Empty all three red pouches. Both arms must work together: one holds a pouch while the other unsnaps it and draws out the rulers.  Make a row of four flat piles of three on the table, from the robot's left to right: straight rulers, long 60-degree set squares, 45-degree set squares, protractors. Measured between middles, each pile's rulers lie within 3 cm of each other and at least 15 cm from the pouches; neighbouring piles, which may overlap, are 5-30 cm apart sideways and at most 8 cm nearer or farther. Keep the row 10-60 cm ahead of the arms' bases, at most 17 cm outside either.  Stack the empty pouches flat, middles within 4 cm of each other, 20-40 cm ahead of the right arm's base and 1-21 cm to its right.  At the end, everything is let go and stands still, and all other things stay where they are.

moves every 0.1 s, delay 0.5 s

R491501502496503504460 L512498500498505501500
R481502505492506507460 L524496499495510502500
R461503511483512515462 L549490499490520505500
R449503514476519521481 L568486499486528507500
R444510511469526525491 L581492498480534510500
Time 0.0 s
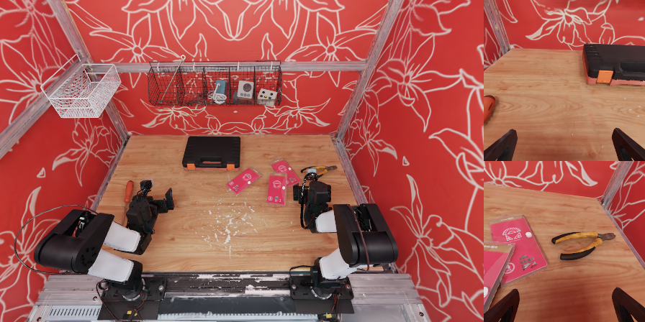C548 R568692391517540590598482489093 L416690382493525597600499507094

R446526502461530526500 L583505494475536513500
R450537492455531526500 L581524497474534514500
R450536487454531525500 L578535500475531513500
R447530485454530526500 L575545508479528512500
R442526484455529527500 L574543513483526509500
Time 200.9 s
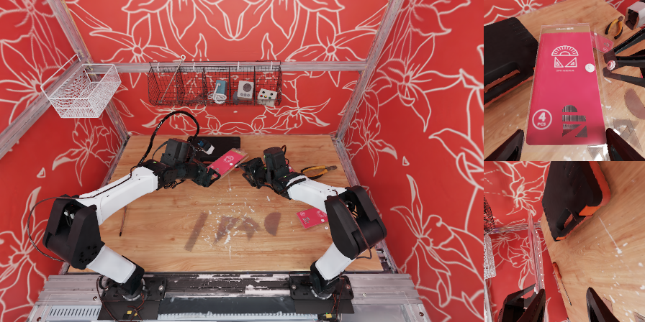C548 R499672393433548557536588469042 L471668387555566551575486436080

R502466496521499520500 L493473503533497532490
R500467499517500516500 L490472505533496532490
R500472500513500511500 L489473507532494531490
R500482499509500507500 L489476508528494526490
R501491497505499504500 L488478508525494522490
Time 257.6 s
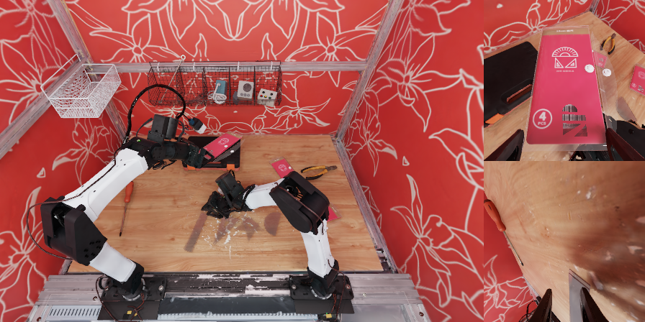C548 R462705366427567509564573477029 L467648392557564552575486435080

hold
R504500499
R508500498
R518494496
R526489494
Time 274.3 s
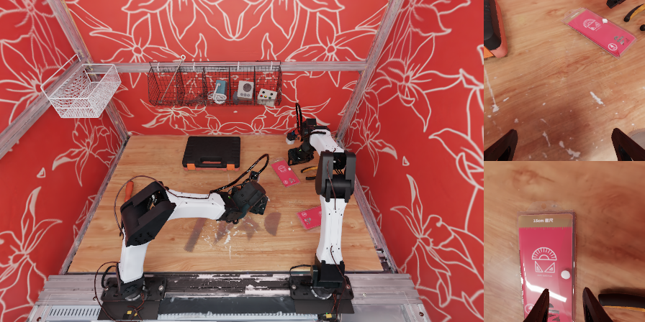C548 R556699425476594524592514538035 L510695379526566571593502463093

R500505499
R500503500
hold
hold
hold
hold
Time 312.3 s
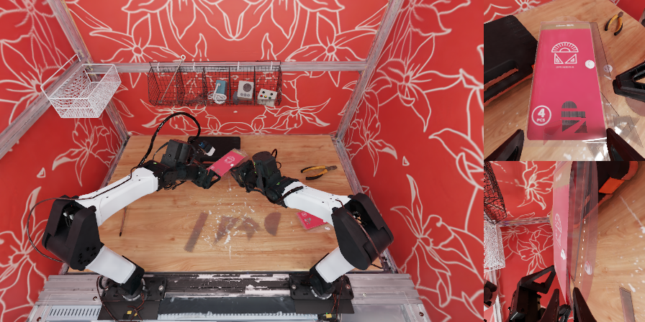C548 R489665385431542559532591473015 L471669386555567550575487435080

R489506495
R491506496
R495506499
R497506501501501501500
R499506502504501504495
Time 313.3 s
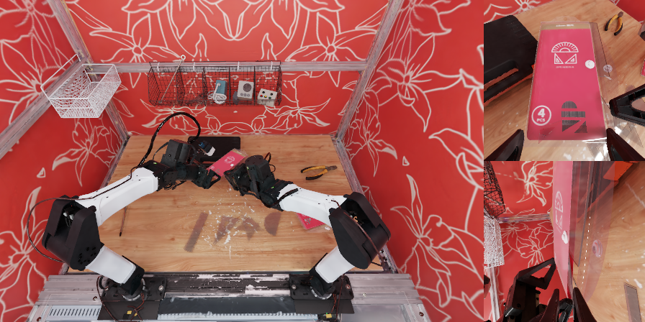C548 R484665382431541559531591474014 L471669386555567550575487435080

R499500501509500511500
R499500500507499508500
R500500499504499504500
R500501499503499502500
R501505498
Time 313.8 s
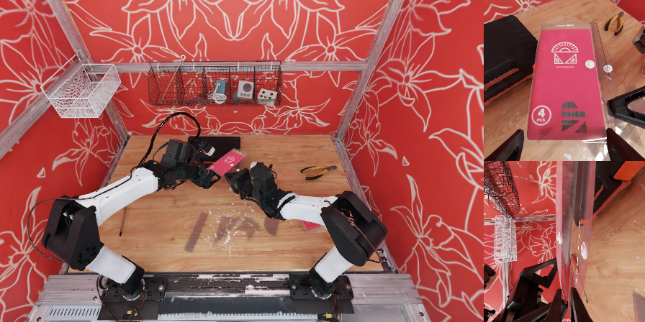C548 R484668382427526564520597483010 L471669386554567550575488435080

R501506498
R501506498
R501505499
R500504500
R500503500
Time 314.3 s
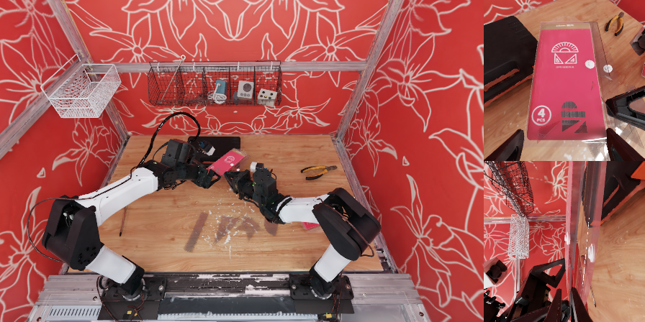C548 R484666382426516565512599490010 L471668386554567551575488435080

R499503499
R500502499
R500502499
R500502500
R500502499
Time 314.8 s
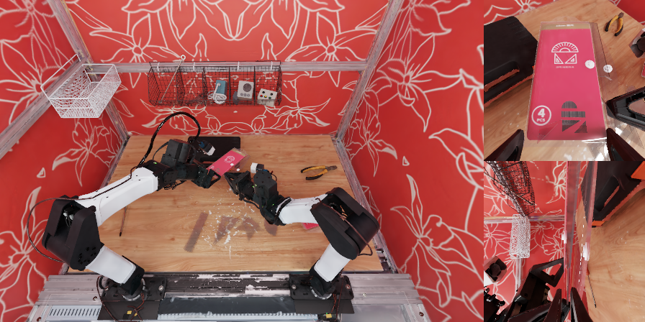C548 R484667382426514565511599491010 L471668386555567551575488435080

R500502499
R500502499
R500502500
R501502500
R501502500499500500495
R500502500499500500495
R500501500499500500495
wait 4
R500500500500500500507
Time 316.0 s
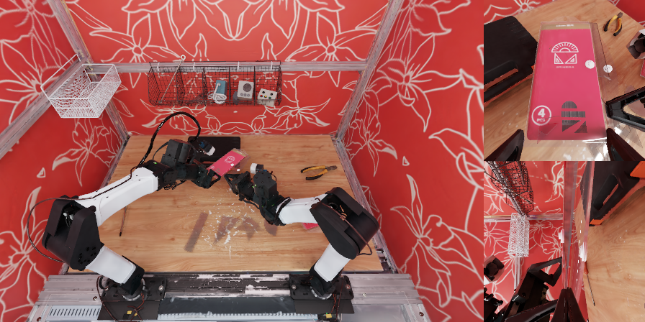C548 R484668382425515565512599491001 L472668386555567550575487435080

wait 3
R502500499
R504499497
R508498494
R513497490
R514497490
R514497491 L497500503
R510497494 L494500505501497501490
R507498496 L492500506501496502490
R506498497 L492501507501496502490
R505498497 L491501507501496502490
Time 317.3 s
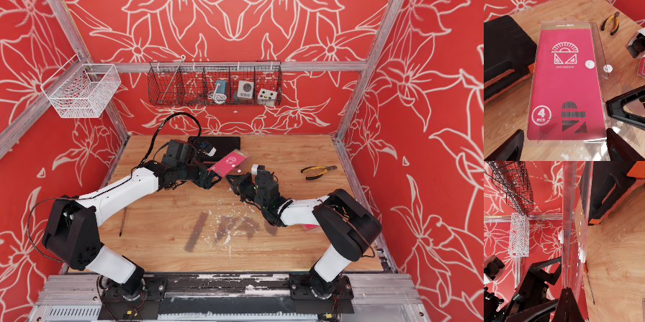C548 R486667380425515565512599490001 L473668385557567548573486433080

R505498497 L492500507501496502490
R505498498 L492500507501496502490
R504498498 L493500507501496502490
R502497500
R500496501 L513498492499506497490
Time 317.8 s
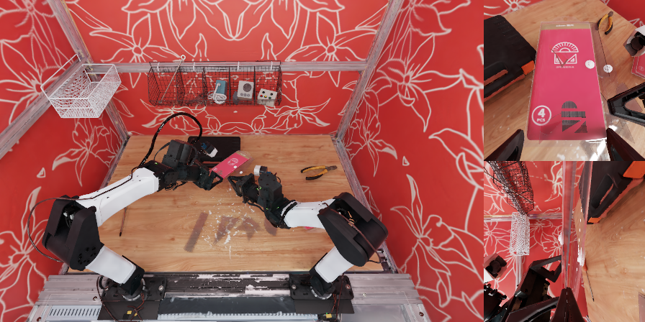C548 R487667379425515564512599490001 L474668384559566546571485432080

R499495502 L516497490499507496490
R499495502 L516497490499507496490
R499495501 L513497491499506497490
R499495501 L509497494499505497490
R499496501 L504498497500503498490
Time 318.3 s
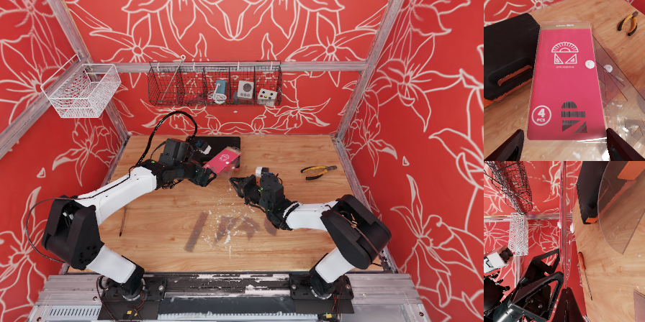C548 R489668378425517564513599489001 L467669389549568554579490440080

R499496501 L502498499
R499496501
R499497501
R499497501
R499497501
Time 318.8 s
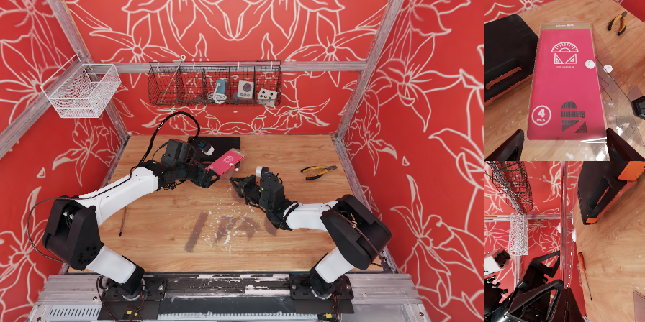C548 R489668378425516564513599490001 L471669387554567551576488436080

R499497501
R499497501500501501514
R499498501500501501509
R499499500
hold
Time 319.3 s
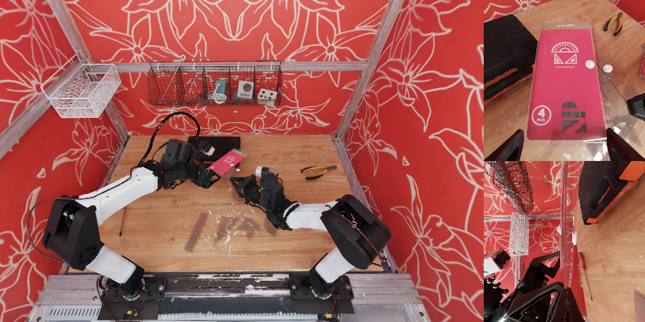C548 R489667378425516564512599490001 L471669386555567550575486435080

R500500501
R499501501499501500500
R497502502
R495502504
R494505503
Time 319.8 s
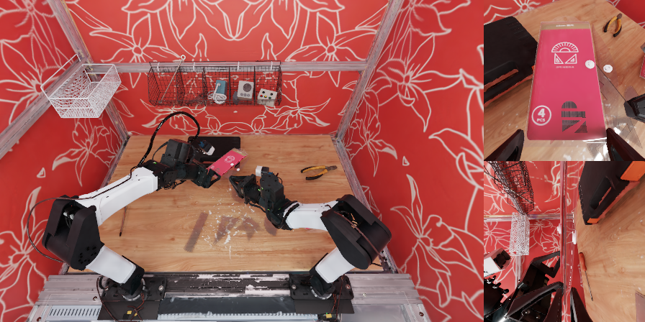C548 R489667378425516564512599490010 L471668387555566550575487435080

R494508502
R495509500
R496508499
R497506499
R497507499
